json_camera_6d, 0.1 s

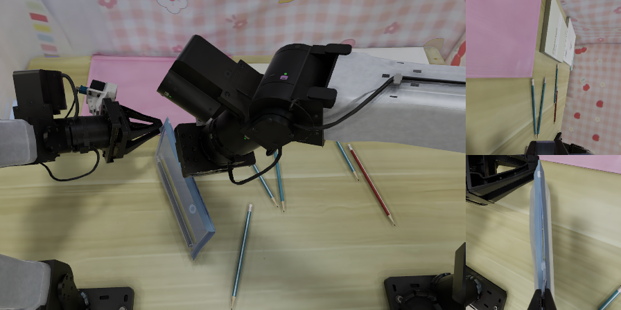R -59 10 499, -45 27 85, 87 -10 49, 4. L -145 -52 604, 82 -14 55, 37 -60 -71, 16. Camera 596, 1 -50 -87
{"right": {"position": [-0.059, 0.010, 0.499], "rotation": [-0.214, -0.959, 0.185, 0.865, -0.098, 0.491], "gripper": 0.004}, "left": {"position": [-0.145, -0.052, 0.604], "rotation": [-0.428, -0.789, 0.441, 0.372, -0.598, -0.709], "gripper": 0.016}}

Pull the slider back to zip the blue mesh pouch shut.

{"right": {"position": [-0.077, -0.021, 0.514], "rotation": [-0.235, -0.954, 0.188, 0.851, -0.108, 0.515], "gripper": 0.000}, "left": {"position": [-0.141, -0.051, 0.600], "rotation": [-0.412, -0.786, 0.461, 0.351, -0.604, -0.715], "gripper": 0.000}}
